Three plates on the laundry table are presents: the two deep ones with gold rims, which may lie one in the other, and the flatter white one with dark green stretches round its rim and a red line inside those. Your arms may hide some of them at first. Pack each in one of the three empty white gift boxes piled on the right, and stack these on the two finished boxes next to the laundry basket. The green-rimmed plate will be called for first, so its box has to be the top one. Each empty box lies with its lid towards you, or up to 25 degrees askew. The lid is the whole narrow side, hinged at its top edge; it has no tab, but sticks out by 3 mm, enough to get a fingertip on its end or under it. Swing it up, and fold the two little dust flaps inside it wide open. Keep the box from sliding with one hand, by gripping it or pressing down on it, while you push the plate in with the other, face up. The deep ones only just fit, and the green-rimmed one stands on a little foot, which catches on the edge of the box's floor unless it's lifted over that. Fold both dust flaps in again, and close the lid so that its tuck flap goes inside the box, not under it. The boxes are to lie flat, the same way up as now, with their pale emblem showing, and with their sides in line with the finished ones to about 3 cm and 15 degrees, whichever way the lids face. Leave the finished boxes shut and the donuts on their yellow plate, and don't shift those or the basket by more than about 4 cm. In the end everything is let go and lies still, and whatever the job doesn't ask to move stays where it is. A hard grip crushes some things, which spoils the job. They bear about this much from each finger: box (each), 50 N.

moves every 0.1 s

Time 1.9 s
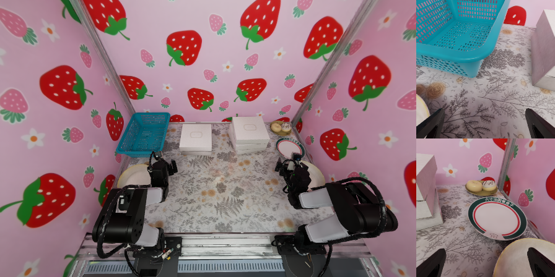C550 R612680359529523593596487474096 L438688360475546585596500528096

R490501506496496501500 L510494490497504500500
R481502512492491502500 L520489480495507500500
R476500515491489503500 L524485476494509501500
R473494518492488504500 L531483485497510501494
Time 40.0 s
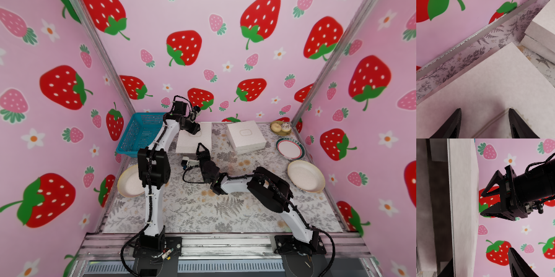C550 R491666372475497597497400496051 L483668409539576553580501440056

R511479497 L498514499
R511482499 L498508501
R511481500 L498507501
R509482499 L499507501
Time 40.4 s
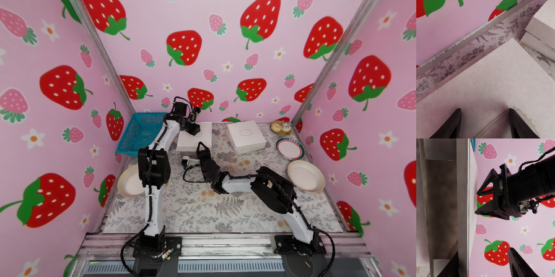C550 R492664372475499597494400498052 L483669409538576552580501440056

R510481501501499503500 L499507501
R512479503501499504500 L498506500
R512478503502500504500 L498506500
R513477504502500504500 L498506499
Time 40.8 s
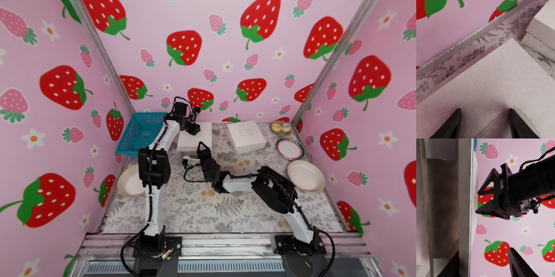C550 R492664372475500597493400498052 L483669410539576553580501440056

R514476505502500505500 L499506498
R514475505502500505500 L499506498
R513475504502500505500 L499506497
R512476503502501505500 L499505496
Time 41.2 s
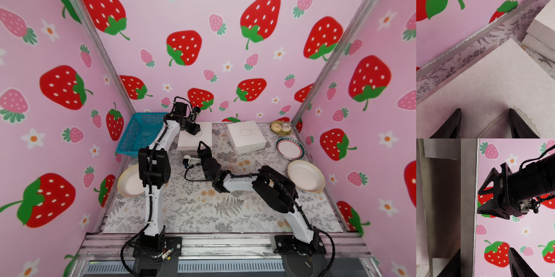C550 R493664373474500597493400499052 L483669410539575553580502440056

R512476503502501505500 L499505496
R512476503502501505500 L499505496
R511477502502501505500 L499505496
R508480501502501505500 L498505496
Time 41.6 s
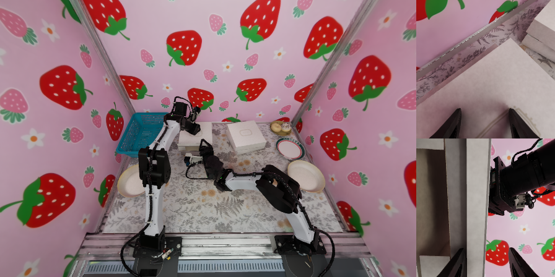C550 R495659374475499597495400498052 L483668410539575553580501440056

R503489500502500503500 L498505496
L498507495497500501500
R498499498 L499507495
R498498499 L499506496
R498498499 L499506497
R498498499 L499505497
R498498499 L499505497
R498498499 L499505497
R499498499 L499505497
R499498499 L499505497
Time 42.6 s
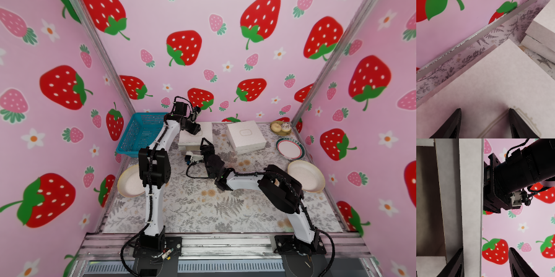C550 R496658374475498597496400497052 L483668410539575553580501440056

R499499499 L499505497
L499505497
L499505497
L499505497
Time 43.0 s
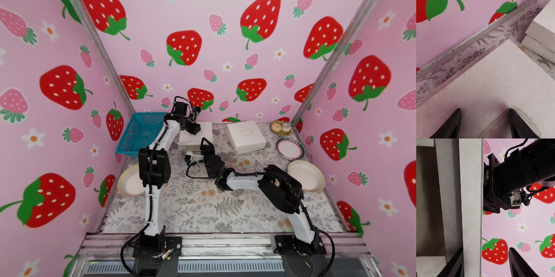C550 R496658374475498597496400497052 L483668410539575553580501440056

L499506497
L499506497
L499506497
L499506497
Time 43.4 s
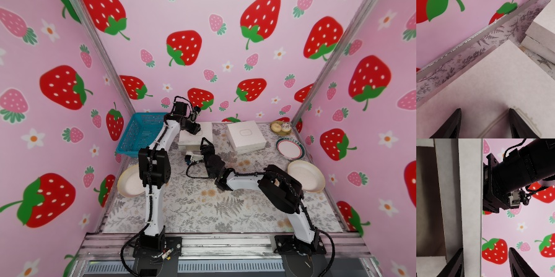C550 R496658374475497597497400496052 L483668410539575554580502440056

L499506496
R501499492500501501512 L499506496
R503496484500502502512 L499506496
R511502472499503501507 L499506497
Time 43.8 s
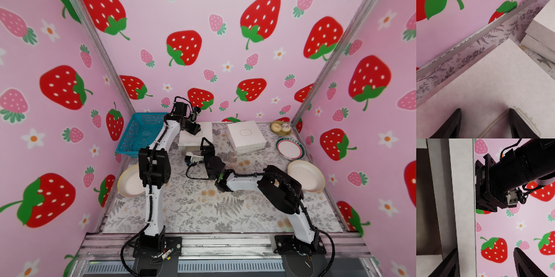C550 R496658372476495597499400495064 L483669410539575553580501440056

R517504464499504500500 L499504498
R516502472498503499500 L499504498
R526506484495507499500 L499504497
R536512493491511499500 L499505495497500501500
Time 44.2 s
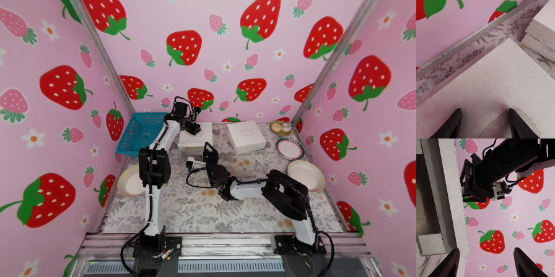C550 R501654362479491597506400492064 L483669410539575553580501440056

R545518496489514499500 L499506494497500501500
R549519496488515501495 L499500492496500501500
R551522497487515502495 L498494491495500501500
R549526497487514501500 L498490490494500501500
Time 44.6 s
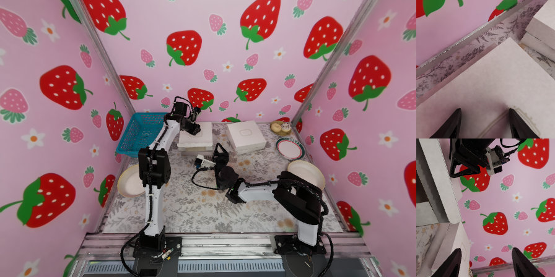C550 R514653360492494599516401495060 L483669409538577551580501440056

R548530497486514500500 L499480495497500501500
R548534496486514499500 L501471502502500499500
R546537495485513498500 L503464506505500498500
R548538494485513498495 L504452506510496497500
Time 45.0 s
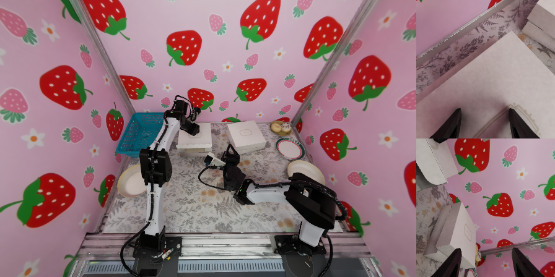C550 R527654359504499600526403498059 L481669406534582546580500440056

R549539493485513499495 L505439505515491496500
R549539493485513498500 L505429505519488495500
R535536494486510495500 L504429506519490494500
R537537493486510495500 L506418506523489493500
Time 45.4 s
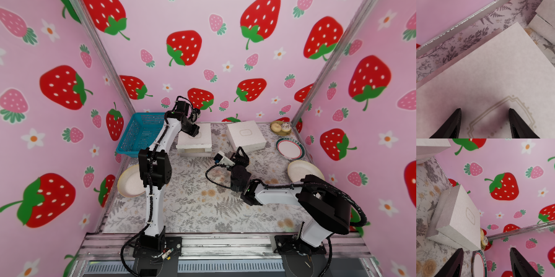C550 R539657358514505599535406500056 L480669403526585546585503447056

R527534494487507493500 L507419511525492492500
R523532494488506491500 L508419513525495491500
R515528495489504490500 L510419520526497490500
R511527495489502489500 L510423522525498490500
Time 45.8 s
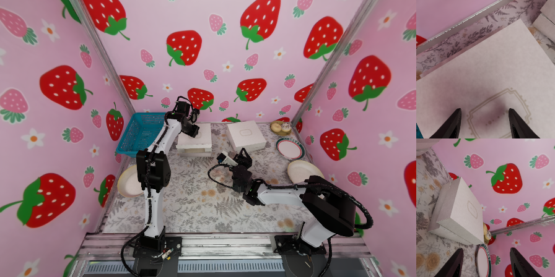C550 R542659358517508598538408501056 L479667401522585548588505452056

R511526495490502488500 L511425521524499490500
R511524495490502488500 L512425520524500490500
R510523496491502489500 L512427519524501490500
R522524495490505493500 L511422512525497492500
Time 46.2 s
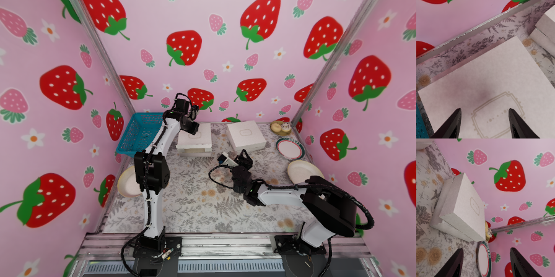C550 R544662357519511598536407504056 L480659402524580556589505454056

R531524494490508496500 L508428506524493494500
R542524492489510501495 L505445492521489496500
R545523491489512504494 L501469482516485498500
R543524491490511504500 L497486482513484499500
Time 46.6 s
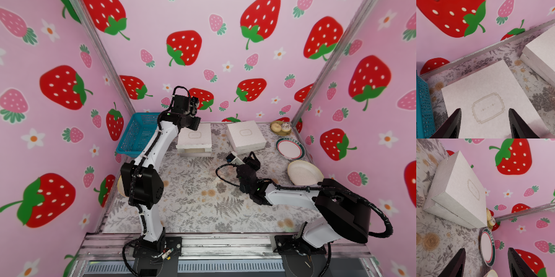C550 R556664356528518594544410504050 L483642395522568570592509462056

R543526490489512505500 L495489482514483499500
R544530489489512506500 L493488480516481499500
R541527489489511506500 L493487481516482499500
R542528489489511507495 L493485480518481499500
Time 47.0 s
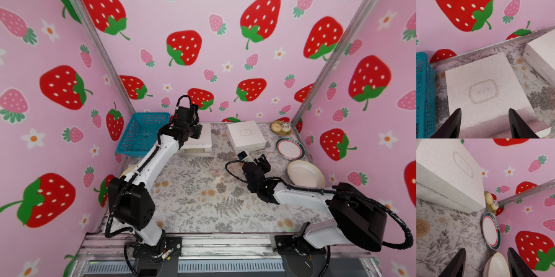C550 R569667355538525589554416500049 L483641383512562577596512476056

R541529489488510508495 L493487479518480499500
R537529490488509507500 L492492480516481499500
R538530489488509508500 L492494479516480499495
R538531489488510509500 L490495477517478499495
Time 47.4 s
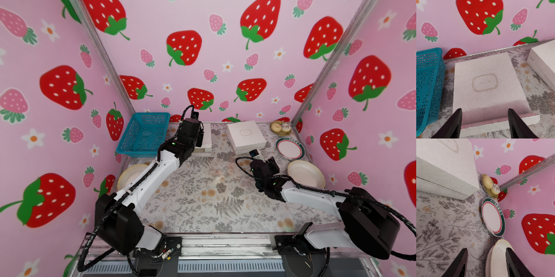C550 R582671354546533582565424495046 L484640373501553585599514491053

R536531489488509508500 L489498478516479499500
R536533489488509508495 L489501477516478499500
R535535488487509508495 L489503477517477498500
R533534488488508508500 L490506477516478499500
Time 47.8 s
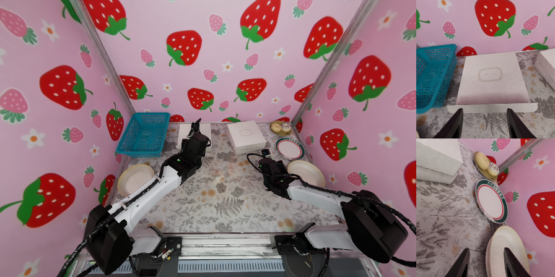C550 R595677353553542574572432488041 L484642362488543589599515507052

R533535488488508508500 L492514480515479498500
R533536487488509509500 L492520483515478498500
R532535488487508509500 L493525485514479498500
R519528490488504506500 L493531488515478498500
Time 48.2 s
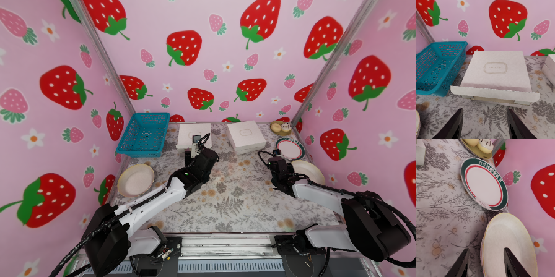C550 R607682351557549566577439479041 L485648355475533591597511522052

R507524490489500502500 L493538491515477499500
R499521490489498500500 L492538494513479500500
R498519490489498499500 L490539497513479500500
R498518491489497499500 L487538499515478499500
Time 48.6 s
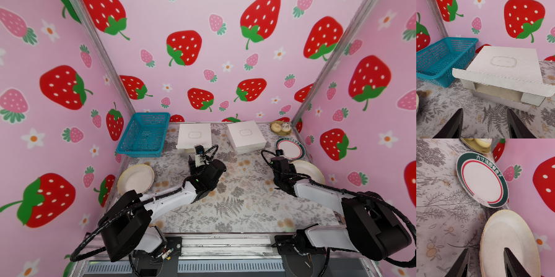C550 R608683351557551565578441479041 L485659353461524589592508539052

R498518491489497498500 L487536499514480500500
R499515492491498498500 L487541500514480500500
R499512494492498498500 L487541501516479498500
R499506496495499498500 L489536501515481498495
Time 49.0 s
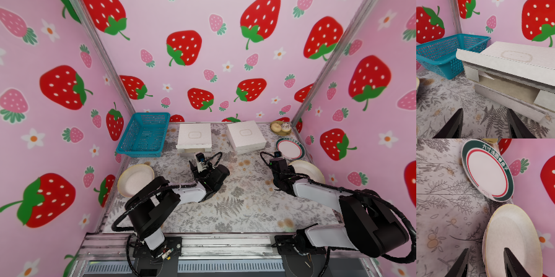C550 R608687349556555561578439484041 L483672354447516583585502553051

R499503498 L488520514513487497491
L487500528513492494482
R500498501 L487494529511495495482
R500498501 L482501527504497501482
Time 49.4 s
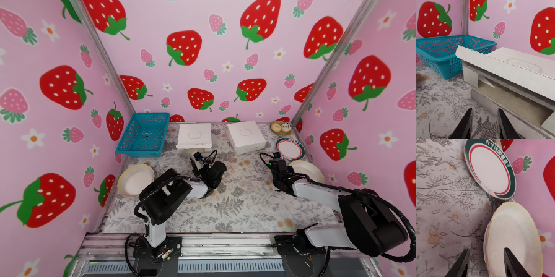C550 R608688348556556561577438486041 L481672361442510581580488559027

R500498501 L483508522499499505482
R500498502 L482511520496500508484
R501498501 L483513518494500508490
R501498501 L487514513494500508500
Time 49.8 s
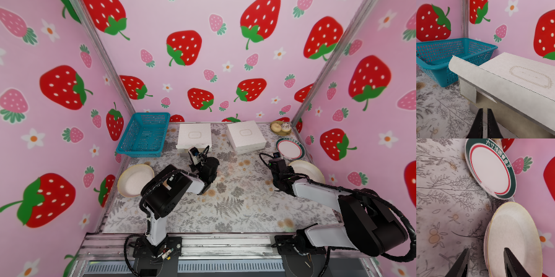C550 R608688348556557561577438486041 L476672367441509580580490560005

R501497501 L490514510495500507500
R501497501 L491514508495499506500
R501498501 L490514508495499505500
R501498501 L489513508496499505500
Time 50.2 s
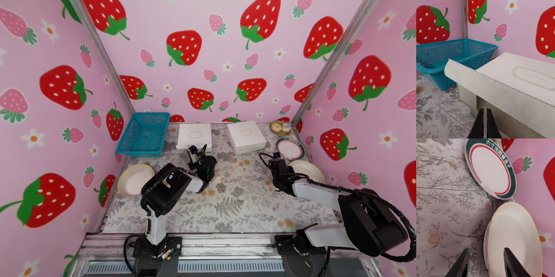C550 R608688348556557561577438487041 L474672370441509580580493560005

R501498501 L489514508496499505500
R501498501 L489514507496498505500
R501498501 L491514506496498505500
R500498501 L494513504496499504500
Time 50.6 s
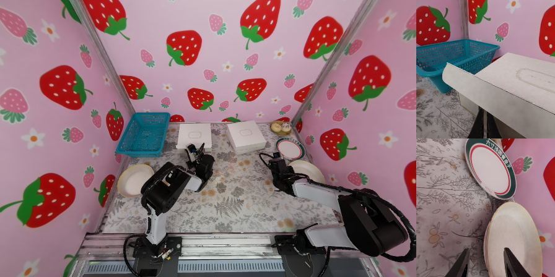C550 R608688348556556561577438486041 L472673371440509580580495560005

R500498501 L495513503497499504500
R500498501 L496513502497499504500
R500498501 L495513501497499504500
L495513501497498503500
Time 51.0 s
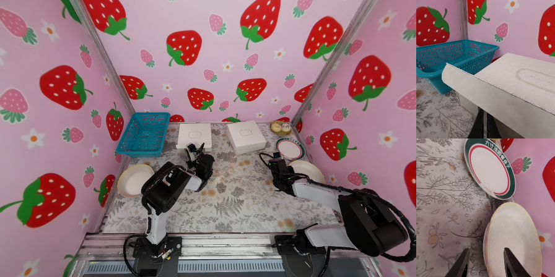C550 R608688348556556561577438486041 L472673372441509580580495560005

L495513501497498503500
L496512501497499503500
L497506500
L498501500
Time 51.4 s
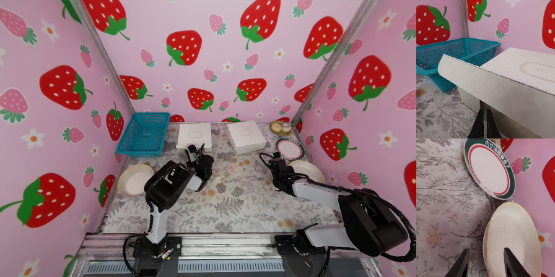C550 R608688348557556561577438486041 L471676372440509579580499561005

hold
hold
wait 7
L499501496
L498501493
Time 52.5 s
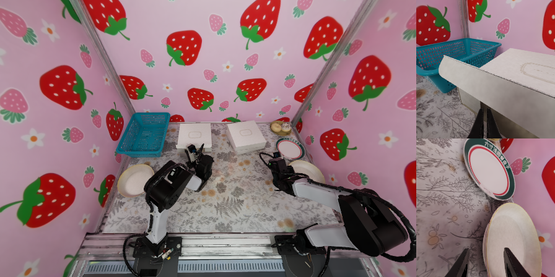C550 R608688349556556561577438486041 L470676372440509579579500561005

L497501491
L498498491
L498495491
L499493491503500498500
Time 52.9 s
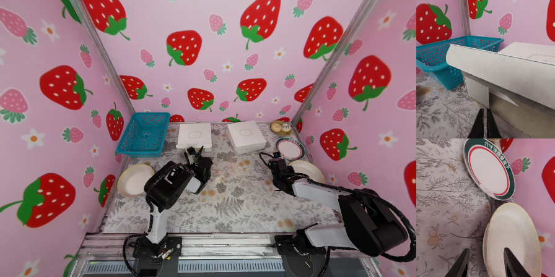C550 R608688349556556561577438485041 L469679369439510579579503561005

L499490493503500497500
L500488496504500497500
L501487497504500497500
L502490497503500498500
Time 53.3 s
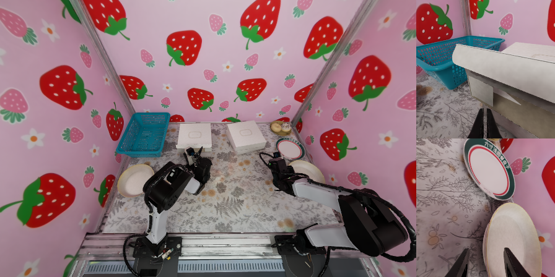C550 R608688349556556561577438485041 L468678369439510579579503561005

L502491497503500498500
L501491498503500498500
L501492498503500498500
L501494499
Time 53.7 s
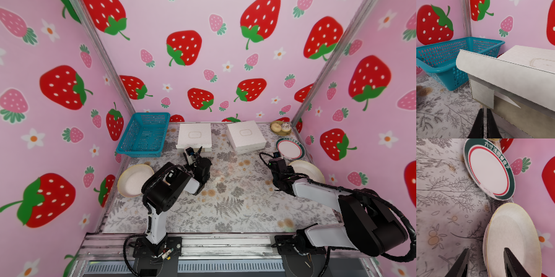C550 R608688349556556561577438486041 L468677368440509579579501561005

L501497499
hold
hold
hold
R502501501501500501500 L500500500500500500530
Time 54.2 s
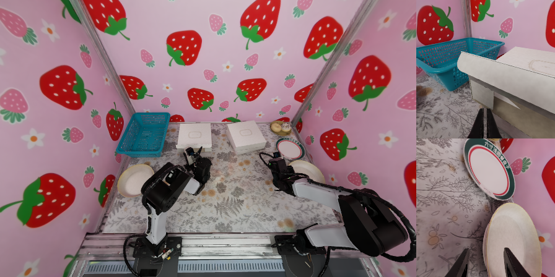C550 R608688349556556561577438486041 L468676368439509579579500561011

R503503503502499501500 L500500500500500500530
R504505503503499502500 L500500500500500500540
R505508501 L500500500500500500531
R508514498 L500500499500499500540
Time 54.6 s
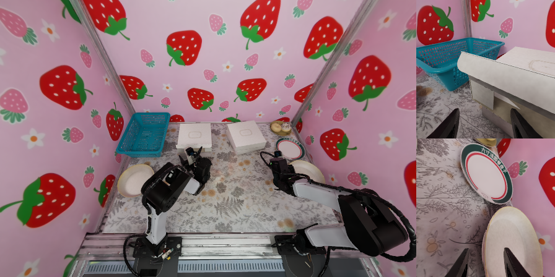C550 R608687350556553563577439482041 L468676368439509579579500561067

R508517497 L499500499500499500534
R507519497498498501495 L490499498500495501521
R506521497498497501495 L480498497500491501506
R507522496497497501500 L477498497500490501500
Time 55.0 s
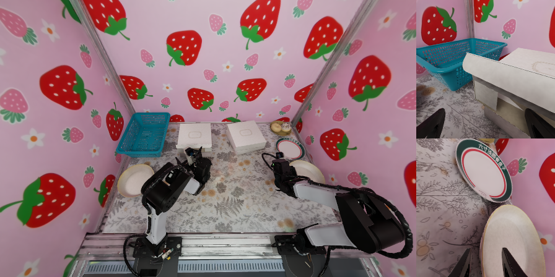C550 R611689350557553563577439481037 L467675367437508577577499564095

R507522496497497501500 L477498498500490501500
R507521496497497500500 L484500504500496500489
R507522495496497500500 L491501509500501499489
R505520494496497500487 L493500509500509499483
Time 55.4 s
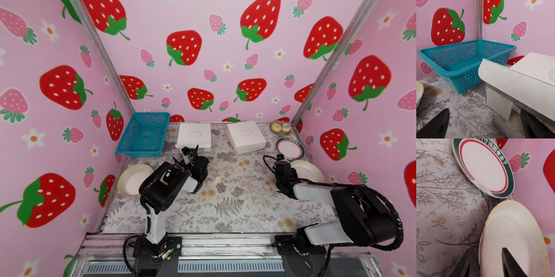C550 R614693349557553562577439482034 L462675368433508574574497567082

R503516494496497500487 L493498509500516499489
R500513495496497501481 L493499503498512501483
R500512495496498501487 L496498500498506502488
R500512495496498501481 L502499499498503502482
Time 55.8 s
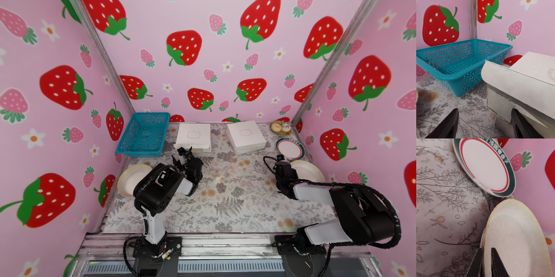C550 R614693349557553563577439483008 L459675367439509579579497562060

R501512495496498501488 L503502497498502502488
R502511495496499500500 L502502496498502501483
R501511495497499501500 L502501495499502501489
R501511494496499501500 L500500495500502501483
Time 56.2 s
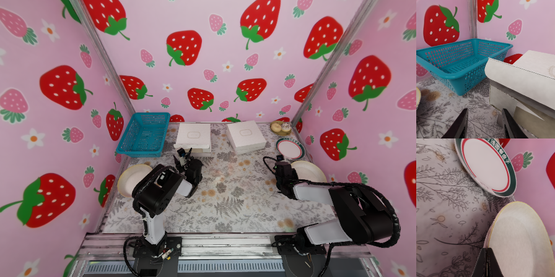C550 R614694349557553563577438484004 L459675366440509579579498561038

R501512492495499501500 L498500496500502500488
R501507490494499501497 L493499496500502500493
R501502489492500500497 L489498496501503500500
R501496488492500500497 L483499499
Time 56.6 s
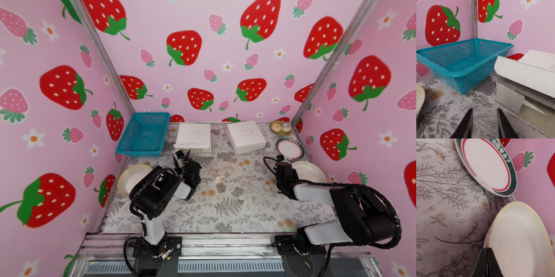C550 R614694348556555562577438485004 L457675363441509580580498560029

R502489489493500500497 L476500504500502501500
R497478494496500499497 L481500502499500502500
R492467499 L489499498498500502500
R488459504502501498497 L510499489499502501500
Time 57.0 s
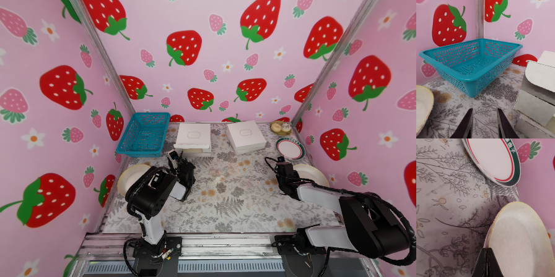C550 R613692344554561558578439491004 L450675362439509578579498562029

R486453508505501498497 L523500482
R490457508506502498497 L528502480499503500500
R498465505506503497497 L522504487499509501500
R502472504506504496497 L513504494498514502500
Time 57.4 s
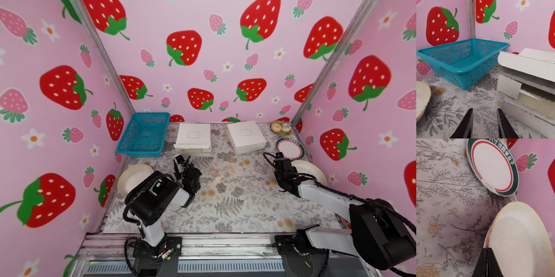C550 R609687346552562559580441491004 L459675356445509583583498555029

R504475504506504495497 L512504500499520502500
R504475506507503495497 L518500505500525501500
R504473508507503495497 L522497508501528501500
R504473508508503495497 L524496509502529501500
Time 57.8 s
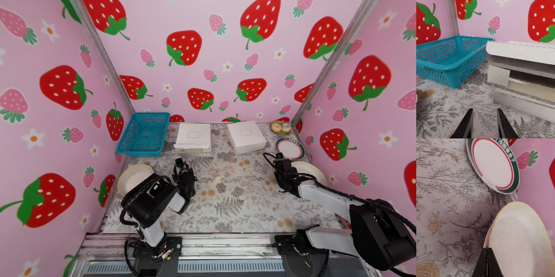C550 R609687345552563558580441492004 L462677356463511592593499537029

R504473508508503495497 L527495508502530501500
R504475507507503495497 L528495508502531501500
R504481505505503495497 L529494507503532501495
R504490502502502496497 L529494506503532501495
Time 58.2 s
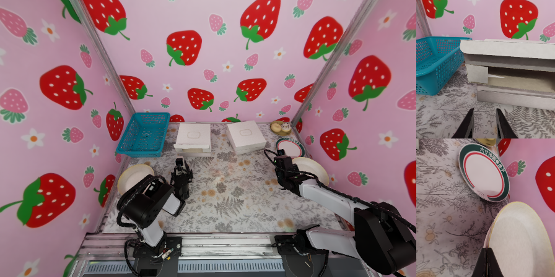C550 R609681348554557561579440486004 L467677357488512599599499512025

R503497499500501497497 L530494504503533501500
R502501498 L532493503504533501500
L532492502504534501500
R500502499 L533492501505534501500
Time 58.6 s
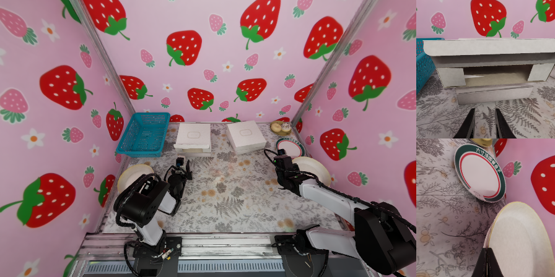C550 R610680348556556561577438485004 L473678358515512598599498485024

R500502499 L531493500504534501500
R500502499 L532493500504534501500
R500502499 L532494500504534501500
R500502499 L532495501504534502500
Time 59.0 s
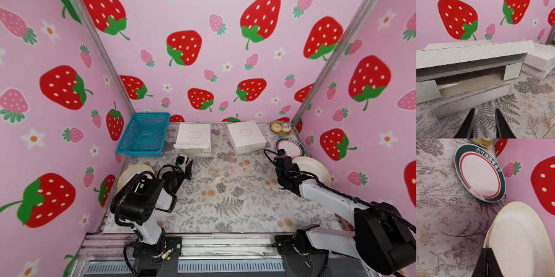C550 R610680348556556561577438485004 L479676358541510591591498459024

R500502499 L532500499503534502495
R500502499 L531503497501534502495
R500502499 L530504506501526502485
R500502499 L526504514501517502488
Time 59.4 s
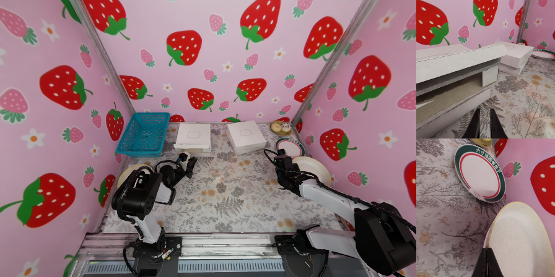C550 R610680348556556561577438485004 L486675360563509577578499437009

R499503499 L522505519500509502495
R499503499 L517506519500505502500
R499502499 L514506515500503502500
L511505514
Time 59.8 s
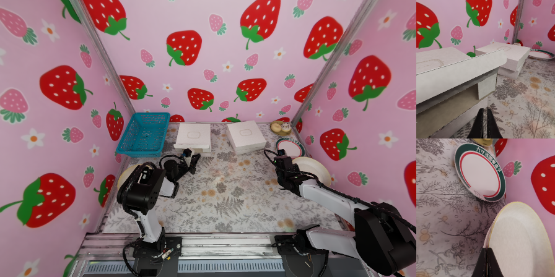C550 R610680347556556561577438486004 L490675365566509574575499434005

L509505513
L508503513501502501500
L508504513
L508504512
